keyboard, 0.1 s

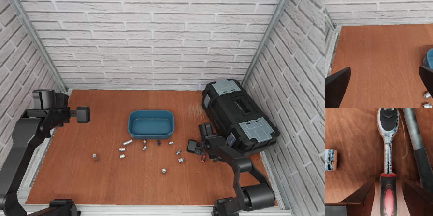R 224 865 411, 10 94 33, 96 0 -29, 32. L -360 602 467, 1 64 77, 100 1 -1, 86. Camera 883, 1 78 63, 100 -1 0

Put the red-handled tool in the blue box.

R> x32
